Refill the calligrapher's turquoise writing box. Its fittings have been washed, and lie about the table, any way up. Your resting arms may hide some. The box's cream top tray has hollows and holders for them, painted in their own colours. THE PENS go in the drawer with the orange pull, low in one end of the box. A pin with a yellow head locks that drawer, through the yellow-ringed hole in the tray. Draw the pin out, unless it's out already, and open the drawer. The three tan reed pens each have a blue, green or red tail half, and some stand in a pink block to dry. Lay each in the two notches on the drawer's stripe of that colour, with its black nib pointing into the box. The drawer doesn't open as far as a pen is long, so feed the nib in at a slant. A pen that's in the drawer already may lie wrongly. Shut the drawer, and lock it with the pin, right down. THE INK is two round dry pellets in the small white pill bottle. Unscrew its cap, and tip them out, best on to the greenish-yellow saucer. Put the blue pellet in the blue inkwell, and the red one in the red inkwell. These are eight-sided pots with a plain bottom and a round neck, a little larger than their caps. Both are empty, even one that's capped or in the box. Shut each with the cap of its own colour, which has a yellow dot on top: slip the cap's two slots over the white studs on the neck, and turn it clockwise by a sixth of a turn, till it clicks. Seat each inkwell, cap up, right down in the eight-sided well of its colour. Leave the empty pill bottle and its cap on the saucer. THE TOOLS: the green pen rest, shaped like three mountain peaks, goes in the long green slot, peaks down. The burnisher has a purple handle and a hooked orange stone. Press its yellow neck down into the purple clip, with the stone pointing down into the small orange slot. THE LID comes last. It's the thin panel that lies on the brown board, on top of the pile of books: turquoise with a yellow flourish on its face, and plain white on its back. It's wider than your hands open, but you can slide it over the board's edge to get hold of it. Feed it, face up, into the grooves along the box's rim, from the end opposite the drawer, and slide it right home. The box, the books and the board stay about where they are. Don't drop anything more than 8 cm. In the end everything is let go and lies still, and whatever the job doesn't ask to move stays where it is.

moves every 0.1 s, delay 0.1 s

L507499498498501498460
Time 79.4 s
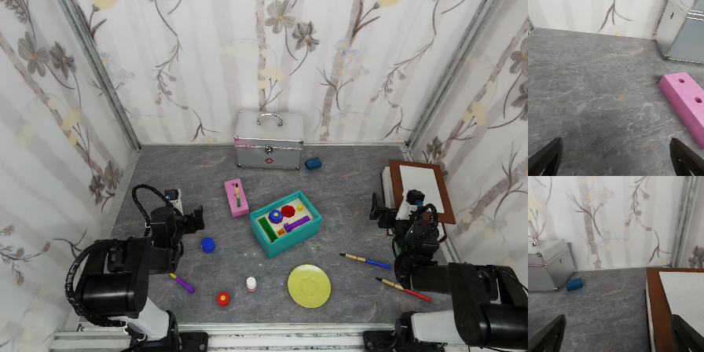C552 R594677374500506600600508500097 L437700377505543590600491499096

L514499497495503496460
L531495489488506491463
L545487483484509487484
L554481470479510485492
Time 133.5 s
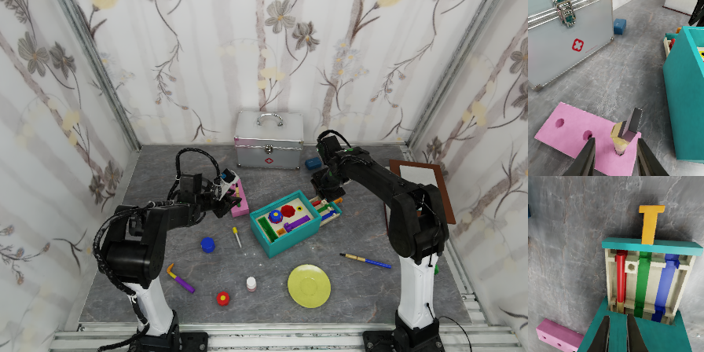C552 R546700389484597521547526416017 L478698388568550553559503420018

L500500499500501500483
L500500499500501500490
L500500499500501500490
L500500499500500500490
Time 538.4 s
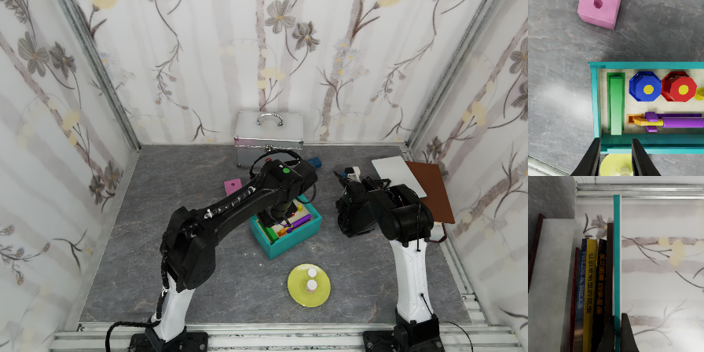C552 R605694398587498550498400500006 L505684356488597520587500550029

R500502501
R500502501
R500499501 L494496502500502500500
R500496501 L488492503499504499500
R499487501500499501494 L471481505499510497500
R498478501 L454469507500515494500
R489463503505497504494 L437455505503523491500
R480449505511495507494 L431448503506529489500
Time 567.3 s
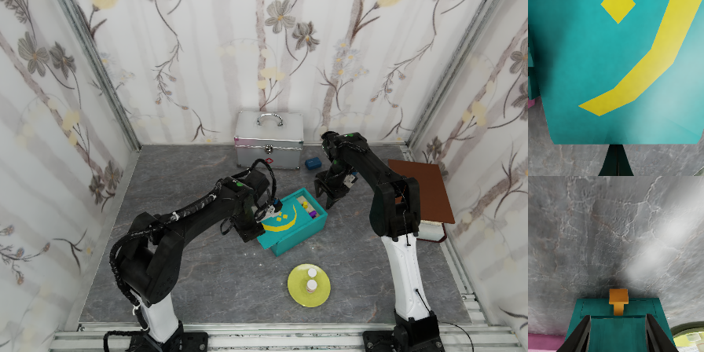C552 R551707388478596484553498415051 L491698352514599507550499413000

R500495503
R500495503
R500495503
R497504501
R495514500503499501500
R494520497
R493523498502499501500
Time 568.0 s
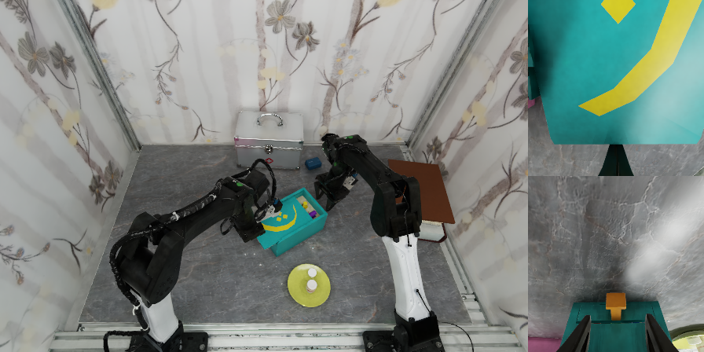C552 R551711386478596483553496415051 L491698352514599507550499413000

R492517502503499501500
R492512506504499501500
R494507505503499501500
R496505504
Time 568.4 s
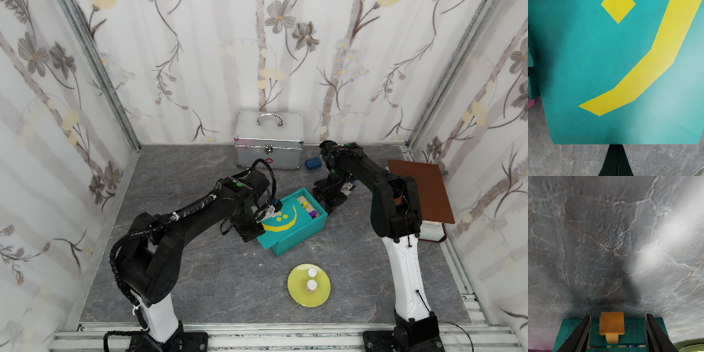C552 R550716386478596484553498415051 L491698352514599507550499413000

R497503502
R497503501
R497503500
R497503500
R497503500
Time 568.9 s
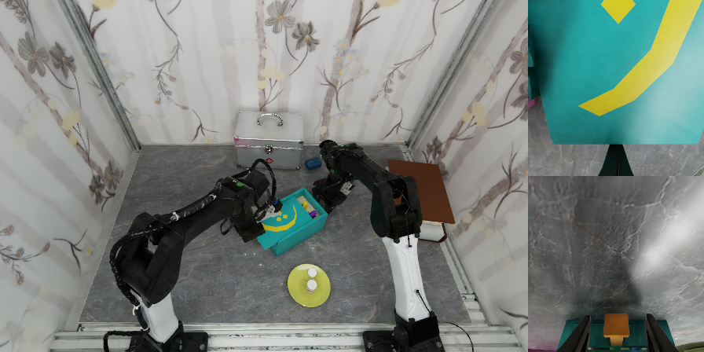C552 R550716387478596485553499415051 L491698352514599507550499413000

R498503499
R499503499
R500503499
R500502499
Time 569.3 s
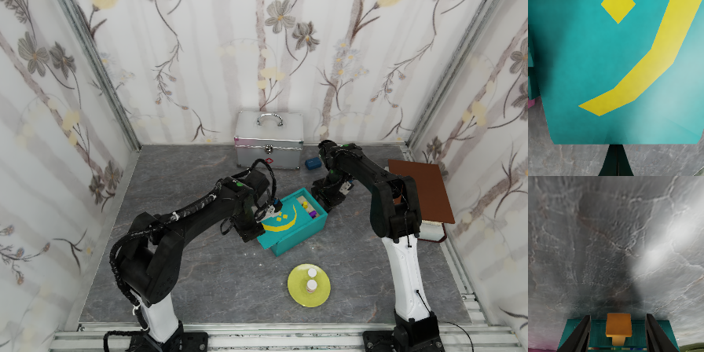C552 R549716387478596485554499416051 L491698352514599507550499413000

R500502499
R501502499
R501502499
R501502499
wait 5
R500501500500501500460
R500501500500501500460
R500501500500500500467
R500501500500500500478
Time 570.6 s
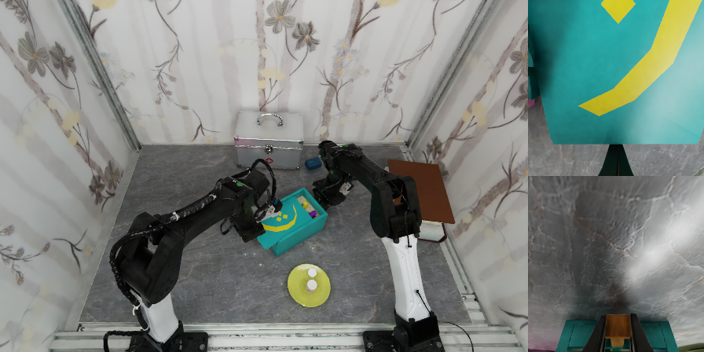C552 R549716387478596485554499416023 L491698352514599507550499413000

R500501500500500500478
R500501500500500500478
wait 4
R498500498
R496500496500501500490
R495500495
R494500494500502500490
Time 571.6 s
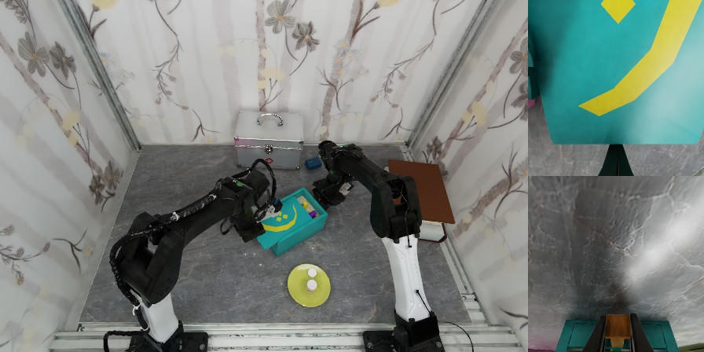C552 R549716386477596486553500415023 L491698352514599507550499413000

R492500494499503500490
R491501494499503500490
R491500494
R491501494
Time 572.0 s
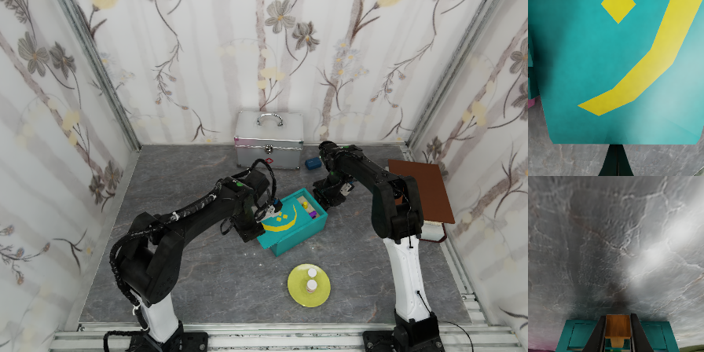C552 R549716386478597487552500415023 L491698352514599507550499413000

R491500494
R491500494
R491500494
R491500494
R491501494
R491501494
R491500494
R491500494
R491500494
R491500494
R491500494
